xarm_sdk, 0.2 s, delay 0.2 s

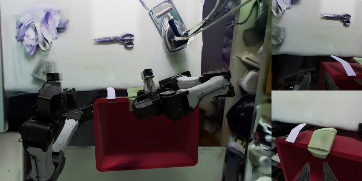R 36 -67 299, 14 27 -95, -25 -92 -30, 26. L 159 209 309, 35 -22 -91, -23 -96 15, 26. Camera 149 -20 1017, -12 -4 -99, -34 -94 8
right.set_servo_cartesian([36.1, -66.8, 298.5, -162.7, -3.4, -16.2])
right.set_gripper_position(231)
left.set_servo_cartesian([159.0, 208.8, 309.2, 170.9, -22.6, -10.1])
left.set_gripper_position(236)

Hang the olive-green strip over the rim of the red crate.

right.set_servo_cartesian([44.0, -75.4, 312.4, -158.1, -0.2, -13.7])
